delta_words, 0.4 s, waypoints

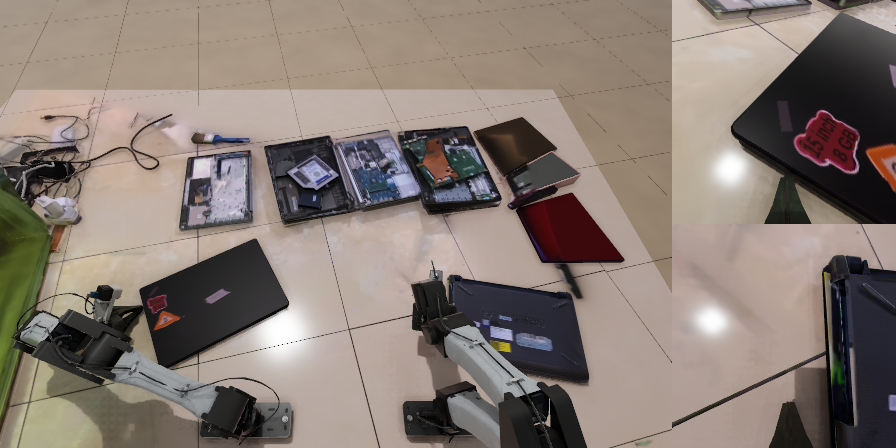R 258 897 344, 24 83 50, 97 -18 -17, 0. L -536 931 363, 55 47 69, 83 -20 -52, 0. Camera 948, 0 82 57, 100 0 0

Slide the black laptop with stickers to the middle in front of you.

R right 0 tipaway 0 L left 8 down 4 near 2 tipaway 1 ccw 2 tipleft 1
